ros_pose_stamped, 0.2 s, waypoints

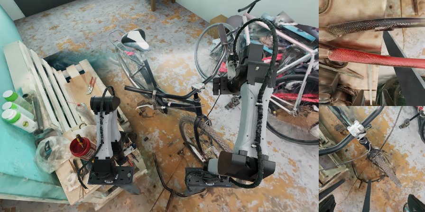R 283 -271 564, 47 0 -89, 0 -100 0, 93. L 119 243 54, -8 8 -99, -74 -67 1, 25. Camera -139 -25 1111, 53 3 -85, 2 -100 -3
right_pose: {position: {x: 0.2834, y: -0.2711, z: 0.5635}, orientation: {x: -0.971, y: 0.002, z: -0.240, w: 0.001}}
right_gripper: {position: 0.0931}
left_pose: {position: {x: 0.1189, y: 0.2428, z: 0.0537}, orientation: {x: -0.913, y: 0.405, z: 0.051, w: 0.020}}
left_gripper: {position: 0.0248}

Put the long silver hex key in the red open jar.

right_pose: {position: {x: 0.2834, y: -0.2711, z: 0.5636}, orientation: {x: -0.971, y: 0.002, z: -0.240, w: 0.001}}
right_gripper: {position: 0.0932}
left_pose: {position: {x: 0.1238, y: 0.2519, z: 0.0469}, orientation: {x: -0.915, y: 0.397, z: 0.062, w: 0.043}}
left_gripper: {position: 0.0252}
